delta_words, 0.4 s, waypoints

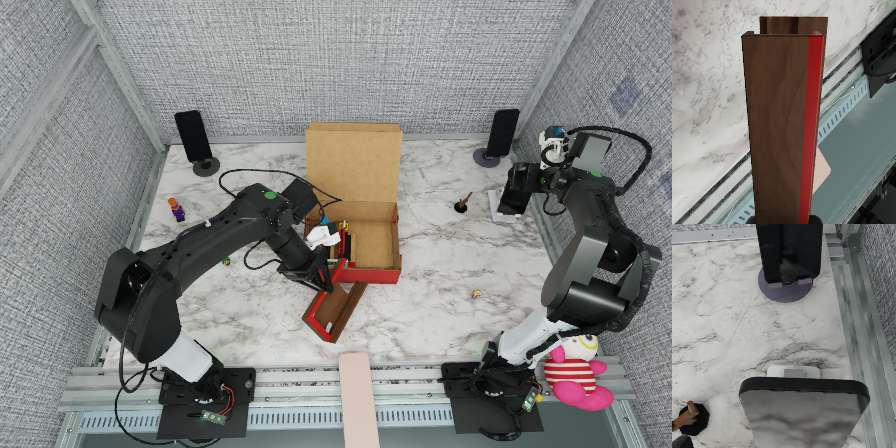R 477 677 591, 4 67 75, 100 0 -5, 92. L -27 697 302, 53 77 -36, 69 -64 -33, 18. Camera 856, 0 84 55, 100 0 0

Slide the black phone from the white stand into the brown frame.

R right 0 tipaway 0 open 1 L right 23 up 17 away 7 tipaway 1 cw 3 tipright 6 close 18
